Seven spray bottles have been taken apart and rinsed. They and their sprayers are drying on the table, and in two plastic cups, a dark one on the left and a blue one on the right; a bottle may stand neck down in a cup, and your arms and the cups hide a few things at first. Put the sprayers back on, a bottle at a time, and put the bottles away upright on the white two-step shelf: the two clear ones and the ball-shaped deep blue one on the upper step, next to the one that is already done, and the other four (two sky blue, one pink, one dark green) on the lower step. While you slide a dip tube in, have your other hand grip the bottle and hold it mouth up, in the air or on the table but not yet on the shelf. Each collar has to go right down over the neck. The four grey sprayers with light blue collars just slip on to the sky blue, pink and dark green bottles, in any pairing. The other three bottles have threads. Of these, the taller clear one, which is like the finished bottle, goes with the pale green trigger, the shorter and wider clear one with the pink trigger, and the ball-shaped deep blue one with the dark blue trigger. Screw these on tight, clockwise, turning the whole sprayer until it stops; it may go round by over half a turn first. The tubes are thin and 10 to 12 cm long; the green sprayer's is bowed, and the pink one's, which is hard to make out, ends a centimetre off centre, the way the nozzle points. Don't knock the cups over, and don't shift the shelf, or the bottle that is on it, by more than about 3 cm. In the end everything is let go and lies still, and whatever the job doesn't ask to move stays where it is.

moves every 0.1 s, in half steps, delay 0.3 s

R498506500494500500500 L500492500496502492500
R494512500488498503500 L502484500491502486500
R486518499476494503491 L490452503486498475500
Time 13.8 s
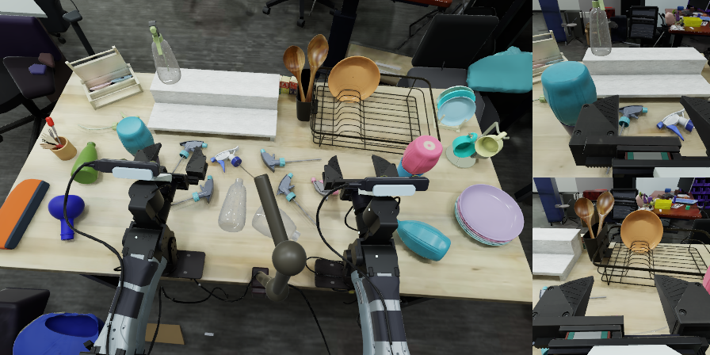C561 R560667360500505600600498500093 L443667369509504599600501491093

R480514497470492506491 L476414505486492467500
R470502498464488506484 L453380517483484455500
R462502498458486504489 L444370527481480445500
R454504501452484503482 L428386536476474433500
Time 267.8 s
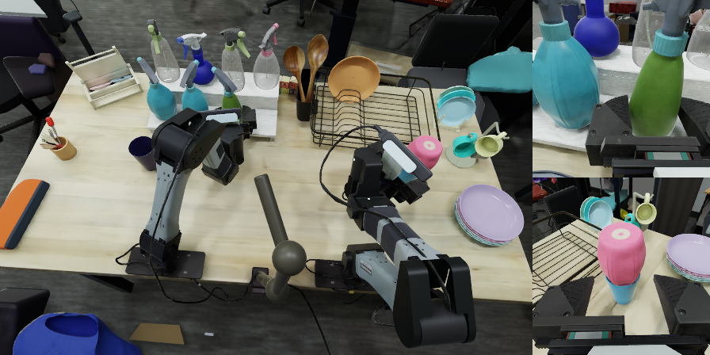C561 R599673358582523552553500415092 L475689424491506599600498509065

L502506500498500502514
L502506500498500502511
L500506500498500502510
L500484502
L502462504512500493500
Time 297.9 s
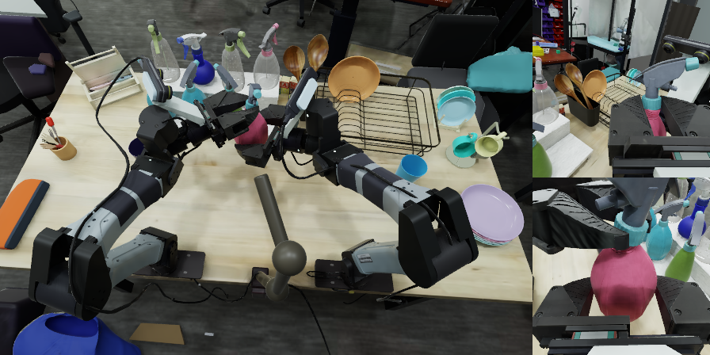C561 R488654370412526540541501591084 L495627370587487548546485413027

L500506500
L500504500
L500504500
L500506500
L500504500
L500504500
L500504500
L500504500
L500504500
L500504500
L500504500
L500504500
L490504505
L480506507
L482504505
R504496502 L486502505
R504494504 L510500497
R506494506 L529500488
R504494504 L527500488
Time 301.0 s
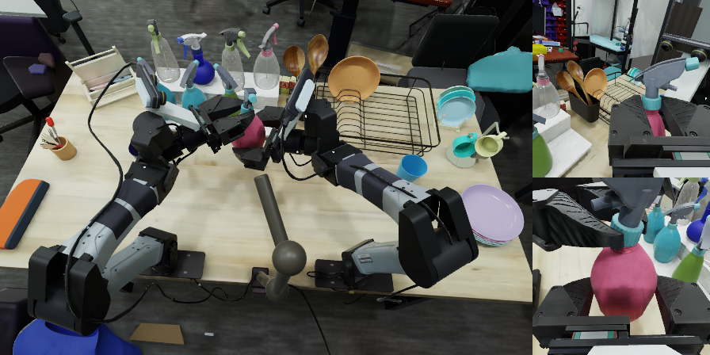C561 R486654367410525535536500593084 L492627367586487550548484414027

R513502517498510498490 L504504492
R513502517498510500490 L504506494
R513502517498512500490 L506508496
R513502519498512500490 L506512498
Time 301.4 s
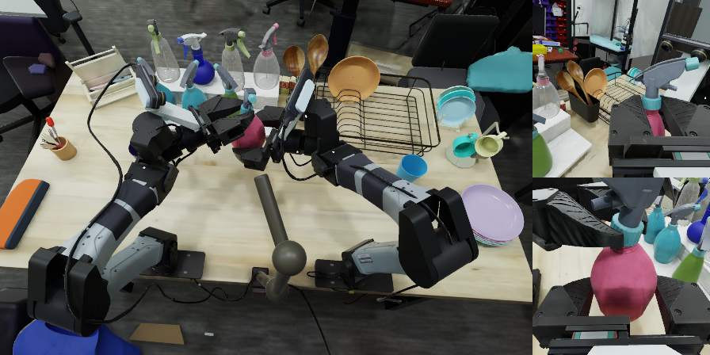C561 R486654367410525535536500593084 L492627366586487550548484414027

R513502519498512500490 L506514498504504500490
R513502517498510500490 L506516500508504498490
R511502517498510500490 L508516502512504495490
R511502515500508500490 L508514502514504493490
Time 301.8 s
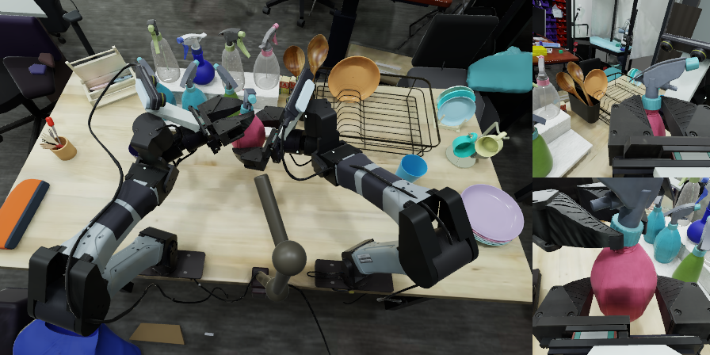C561 R486654367410525535536500593084 L492627366586486550548485413027

R509500512500506500490 L508510502517502491490
R506498508 L506508504517502491490
R502496506 L506506504517502491490
R500494504 L506504504516502491490
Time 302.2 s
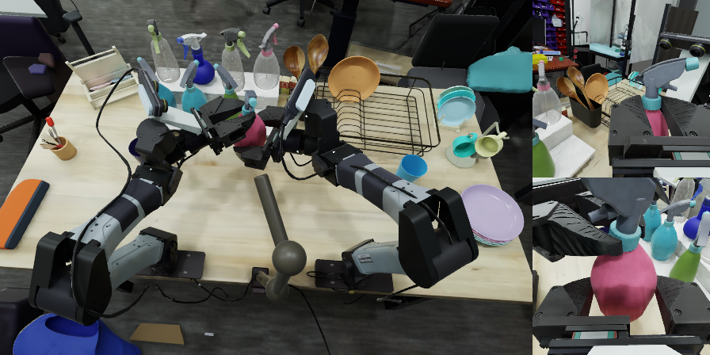C561 R487655368411526537539501592084 L493629367586481548547490412027

R498494500 L506504504514502493490
R496494496 L502506500510502495490
R494494494 L500506496
R492494492 L500506496
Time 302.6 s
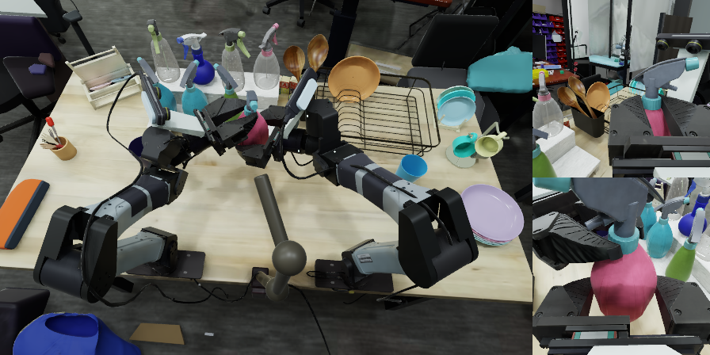C561 R488655370412526540542501591084 L494630368585474545546496411027

R494494494 L500506498
R494496494 L502508498
R496498496 L502510500
R496500496 L502512500
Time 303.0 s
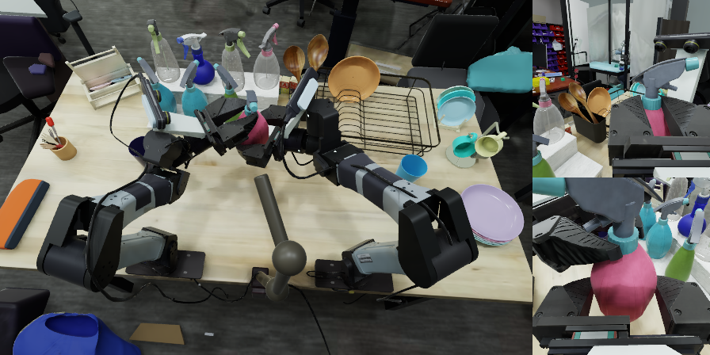C561 R488655370412526540541501591084 L494630368585471544545499411027

R496500496 L502512500
R498500496 L502510500
L502510502
L502510502
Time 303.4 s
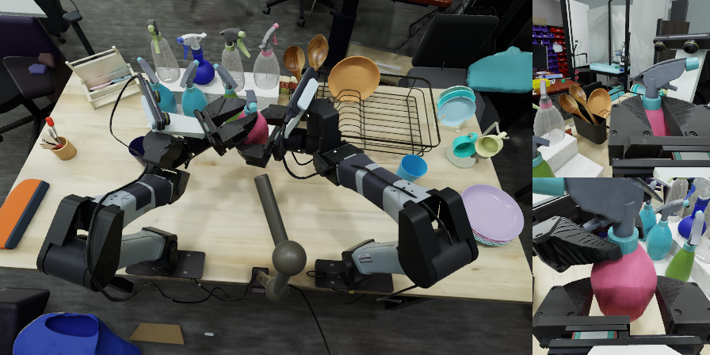C561 R488654370412525540541501591084 L494629368585470543545500411027

L502510502
L502510504
L502508502
L502506500
L502502498500502500490
L502500494
R498498500502502500490 L499496486502506500514
R500496504 L497494476502510500507
R510492529506516504490 L482506473496512500511
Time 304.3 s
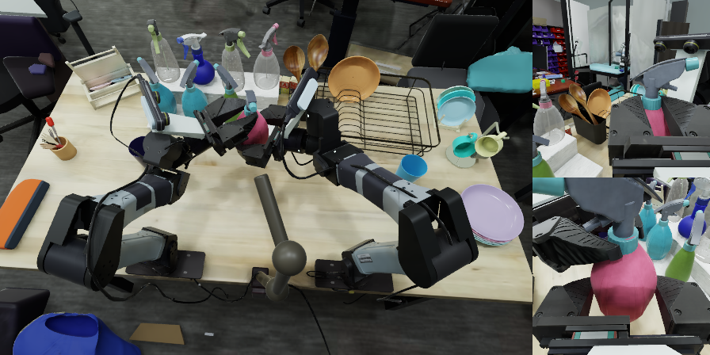C561 R488654370412525540541501591084 L493630368585469544545499411027

R517494551506530506490 L470508470496510500500
R533510584504552508490 L453520485484500501500
R549532611503572510490 L442528501474492502500
R566576628493588510490 L428526530470472504500
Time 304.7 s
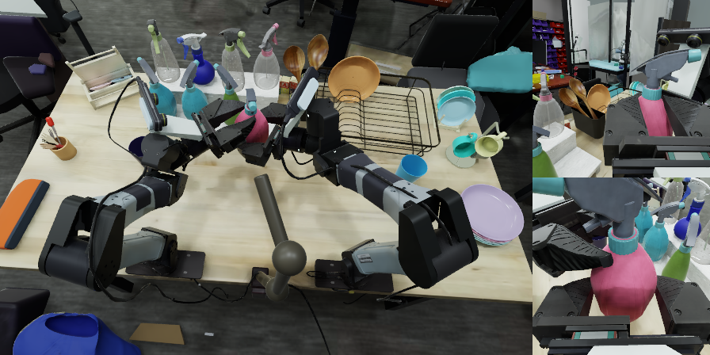C561 R488653372413524543544498590084 L491633368585472545546495411037

R578626634479598509490 L413514557472454506500
R578652630474598506490 L411504559475446512500
R573648624478598503490 L409498561475444516500
R546632607488578497490 L409488551475446521500
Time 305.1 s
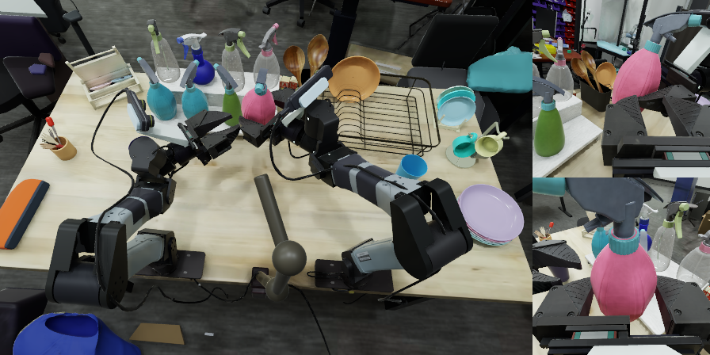C561 R493648385427512567567494574084 L482641369582482554551481416038

R520610597494560492490 L406486544475446525500
R492588577498532492490 L405494528472450532500
R471582558496512492490 L407500514468452536500
R476586537492502492490 L406502496464456542500
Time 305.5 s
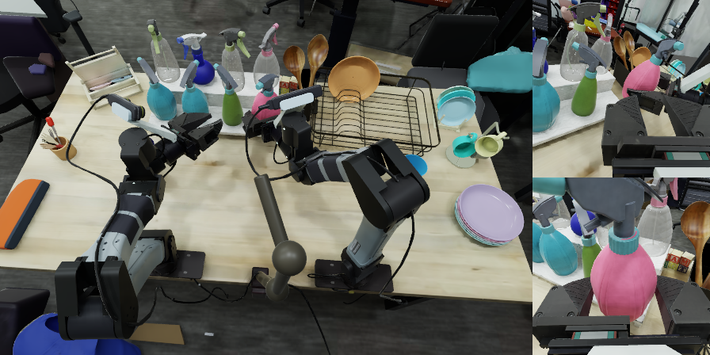C561 R501671406466519592594500535084 L468648378564503576573468440038

R486592527487500491490 L409502479461460546500
R495594512485502489490 L409502459455466553500
R500592504483502489490 L411504445449472555500
R504586498481502487490 L412504429441476558500
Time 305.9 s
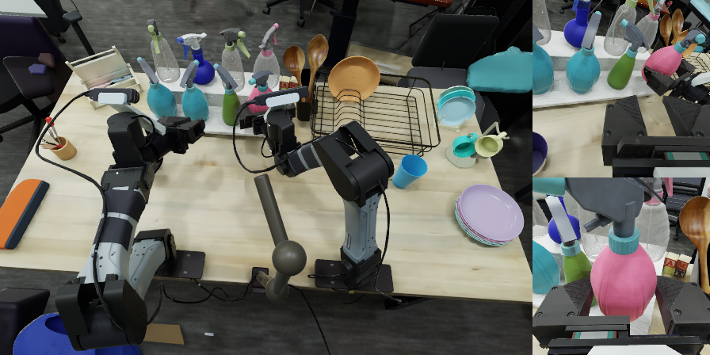C561 R498676417474515595596499526084 L455652380543532584589468466038

R506584496481502487490 L413504415437480558500
R506576496481502487490 L425486424447486551500
R504576494481500487490 L438470438457492545500
R504576494481500487490 L462452474482496529500
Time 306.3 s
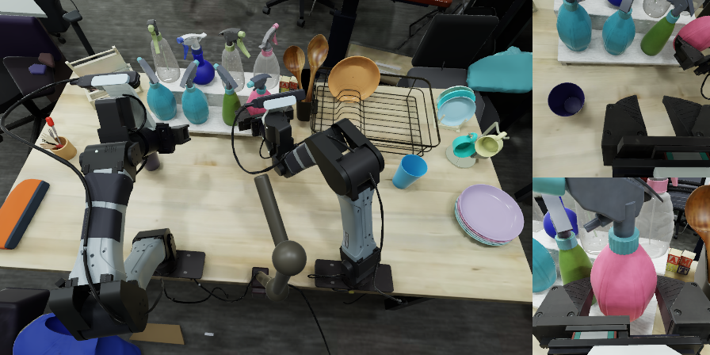C561 R497680419474515595597499526084 L445655373524561575597480485038

R504576494481500487490 L482438505503500518500
R502576492481500487490 L493442518515502511500
R502576492481500487490 L495444522521502509500
R504568492481500489490 L495448524521502509500
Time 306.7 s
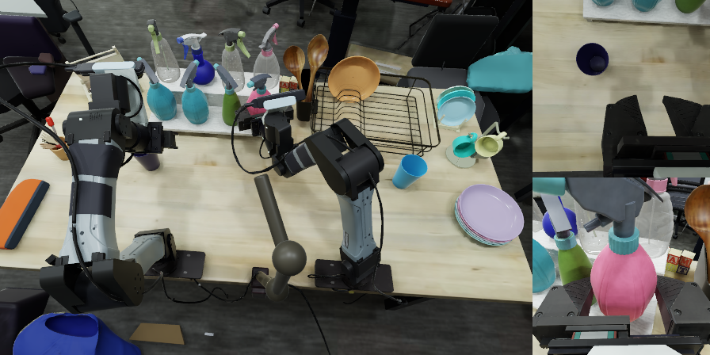C561 R497681419475515596597499526084 L436656363506586552600496495038

R506550494485500491490 L496448526522502507500
R504528496492500494490 L496446528524502507500
R502512496 L494446530524502507500
R500506498 L496452528522502507500
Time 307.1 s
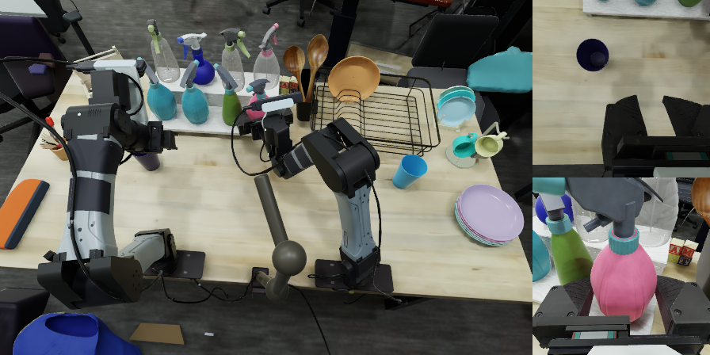C561 R497687418476521595597497526084 L436656362505587549600497494038

R502504498 L497464522518502505500
L499478514512502503500
L498490508506500502500
L498496504
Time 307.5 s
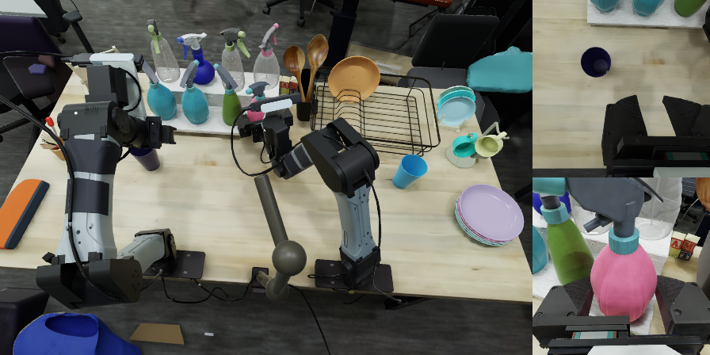C561 R498690418476524594597496526084 L436651364504584554600499494038

hold
hold
hold
hold
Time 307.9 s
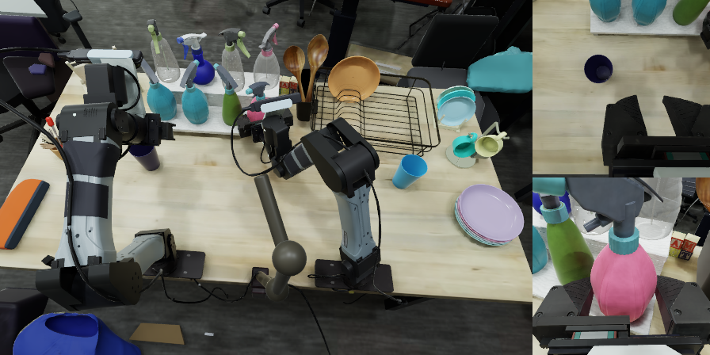C561 R498690418476524594597496526084 L436649366503582558600501494038

R500500498500500500514
R500500498500500500509
R500500500500500500509
hold
hold
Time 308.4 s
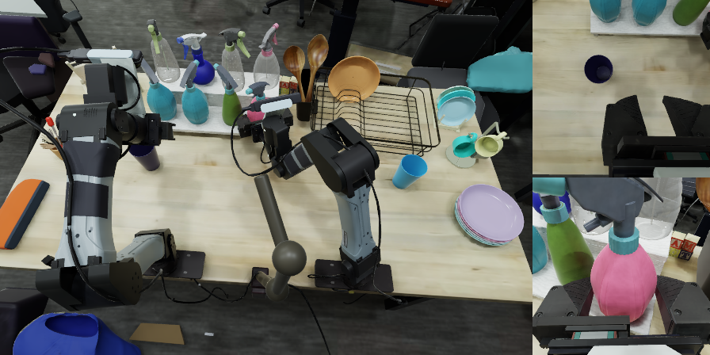C561 R498690418476524594597496526088 L436649366503582558600501494038

hold
R502506496496500498500
R504510494492500494500
R506498494490500495500
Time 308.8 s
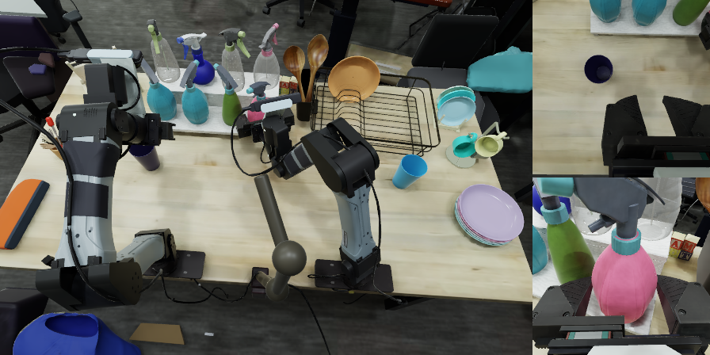C561 R498690418476524594597496526092 L436649366503582558600501494038

R508480494490502495500
R511446485496504498500
R515414477504506502500
R525412452504508506500
R528432426500508504500
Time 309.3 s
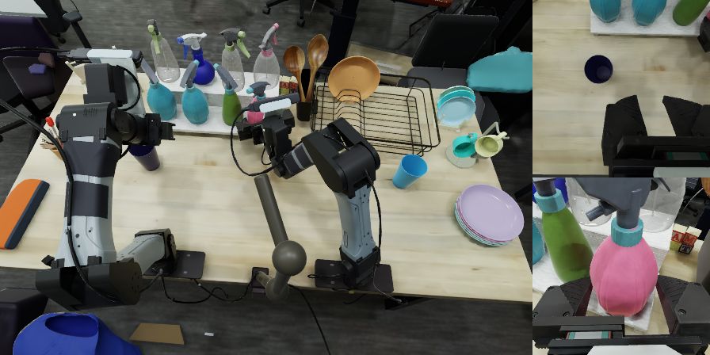C561 R498692417477530593596494526092 L436649366503582558600501494038

R542470401486506499500
R556494393476506493500
R580500393463506492500
R596500394455508491500
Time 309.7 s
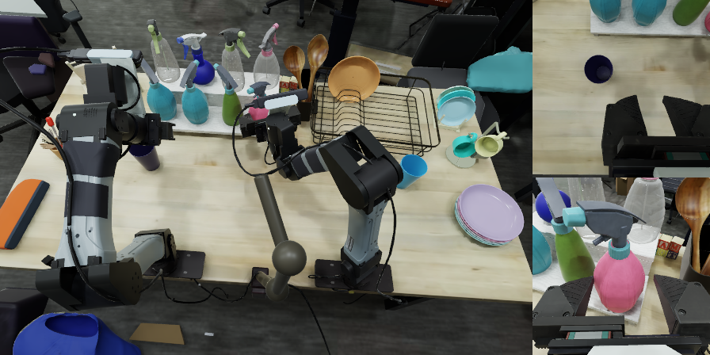C561 R502680409479527594597495523092 L436649366503582558600501494039

R616492397451514493500
R634494398448518493500
R646506389441520491500
R645512381437518490500
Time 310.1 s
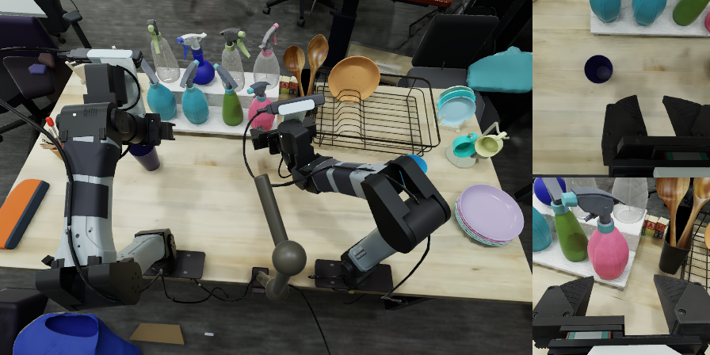C561 R511676395481537591597494522092 L436649366503582558600501494039

R635500374437516492500
R626486368438512494500
R612472357436506500500
R597466348432502504500
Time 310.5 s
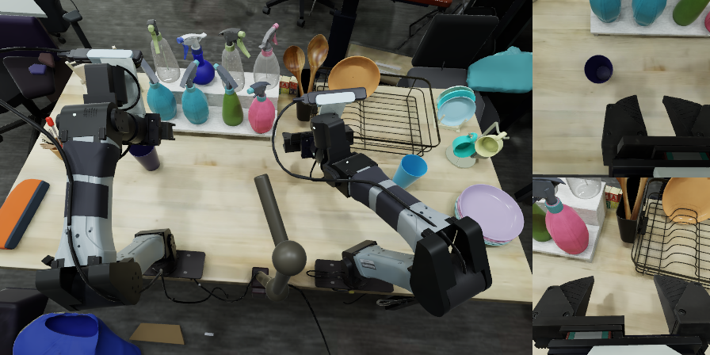C561 R534671383494554584599495511092 L436649366503582558600501494039

R576454363442498509500
R555446381455498513500
R539450420473500510500
R529456454486504507500
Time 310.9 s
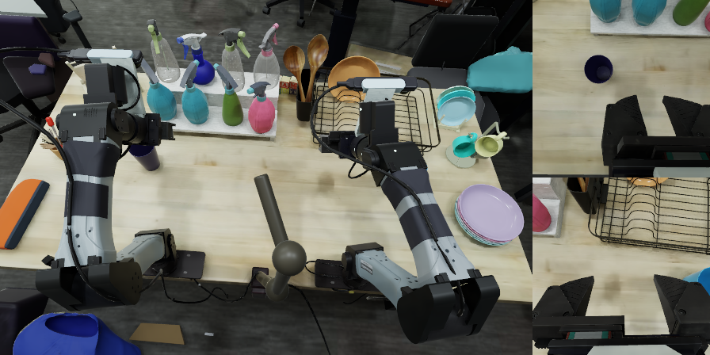C561 R560661367505574567600495497092 L436649366503582558600501494039

R510476471492502506500
R497488478494498506500
R489492479496496504500
R487492483496496504500
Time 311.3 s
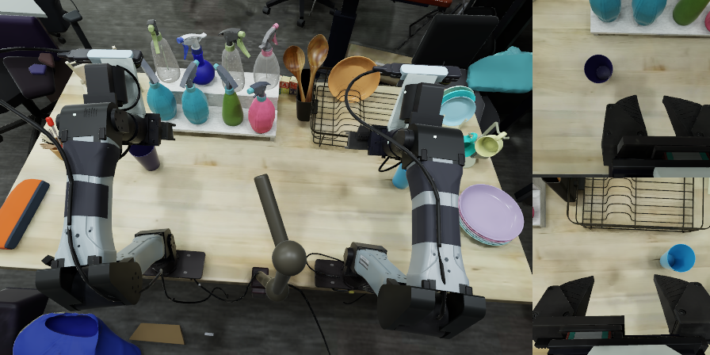C561 R570651359508580559600497491092 L436649366503582558600501494039

R487490485
R489488485
R491490488
R494494492
